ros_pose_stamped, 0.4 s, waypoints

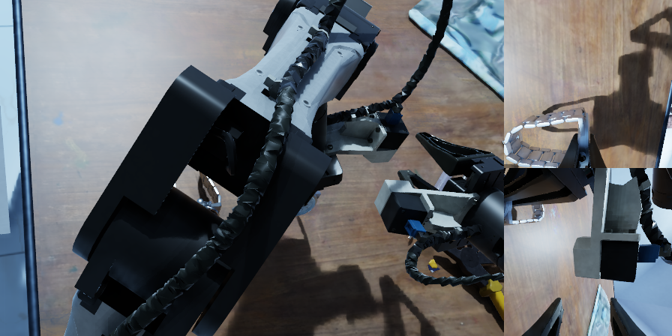R 294 -192 132, 86 31 -42, 47 -12 88, 46. L 286 -78 61, -24 -30 -92, -96 -4 26, 9. Camera 5 201 698, 42 -31 -85, -14 -95 28
right_pose: {position: {x: 0.2940, y: -0.1920, z: 0.1324}, orientation: {x: 0.573, y: 0.617, z: 0.479, w: 0.249}}
right_gripper: {position: 0.0462}
left_pose: {position: {x: 0.2861, y: -0.0782, z: 0.0612}, orientation: {x: 0.720, y: -0.665, z: 0.015, w: 0.196}}
left_gripper: {position: 0.0094}

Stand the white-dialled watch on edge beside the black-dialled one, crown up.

right_pose: {position: {x: 0.2889, y: -0.2184, z: 0.1472}, orientation: {x: 0.708, y: 0.546, z: 0.393, w: 0.214}}
right_gripper: {position: 0.0461}
left_pose: {position: {x: 0.2930, y: -0.0845, z: 0.0322}, orientation: {x: 0.711, y: -0.679, z: 0.048, w: 0.177}}
left_gripper: {position: 0.0000}
